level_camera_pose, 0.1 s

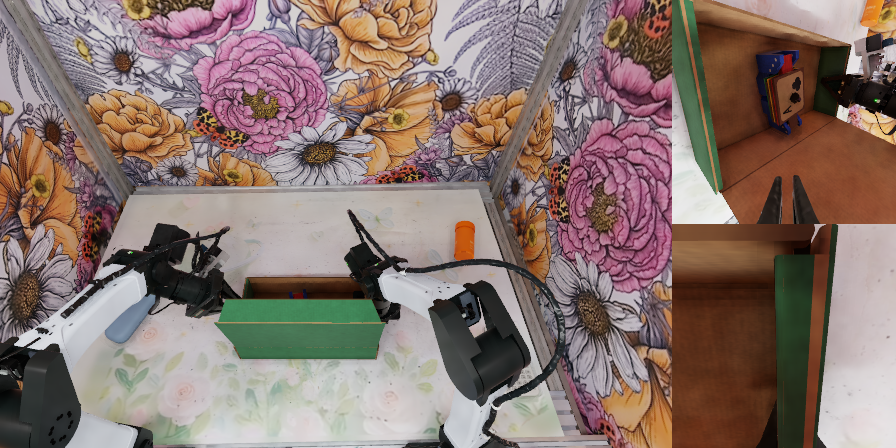R 87 867 423, 1 99 15, 100 -1 0, 8. L -207 740 391, 73 68 7, 68 -73 5, 7. Camera 897, 0 77 63, 100 0 0
R522717356501599515600499500008 L448685348573568507568427505007

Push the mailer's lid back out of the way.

R522717356501599516600499499000 L449677341580559510559419499000
